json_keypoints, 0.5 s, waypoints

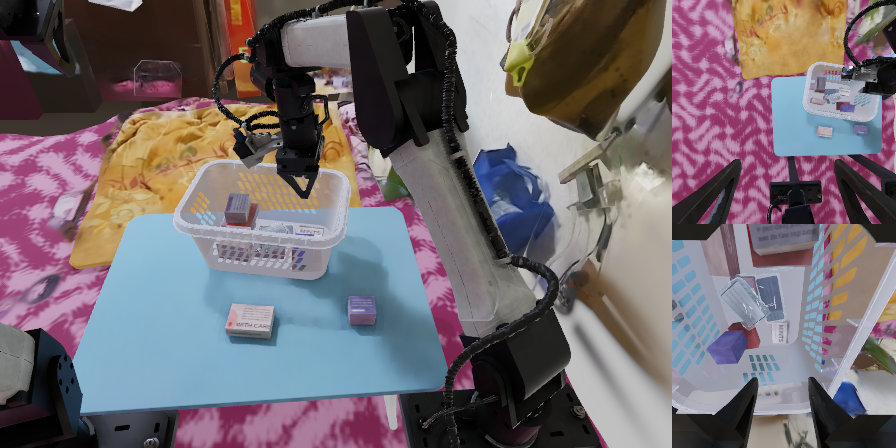R 423 -31 135, 1 -11 -99, 98 -19 3, 53. L 273 266 404, 43 -3 -90, -3 -100 1, 94. Camera -166 -11 576, 73 -10 -67, -9 -99 5
{"right": {"points": [421.9, -18.0, 254.8, 387.1, -24.1, 134.4, 459.1, -37.8, 136.6]}, "left": {"points": [221.6, 269.3, 512.2, 271.3, 209.5, 404.6, 274.9, 323.2, 403.1]}}

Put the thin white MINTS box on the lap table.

{"right": {"points": [421.2, -24.2, 262.4, 388.2, -32.7, 141.5, 460.9, -47.8, 145.6]}, "left": {"points": [221.0, 268.0, 513.0, 270.8, 208.8, 405.1, 273.8, 322.3, 404.0]}}
